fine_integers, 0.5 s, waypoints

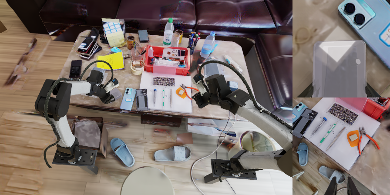R 289 -187 207, 53 36 -77, 57 -82 0, 17. L 373 282 20, 32 -37 -87, -75 -66 0, 62. Camera -198 31 944, 53 3 -85, 7 -100 1
28877,-18694,20728,-26538,-8229,-9585,1733,37275,28160,2002,25984,-11754,6809,6211

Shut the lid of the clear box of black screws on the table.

28876,-18693,20731,-26552,-8231,-9562,1648,39564,29197,2820,23241,-15568,6123,5748
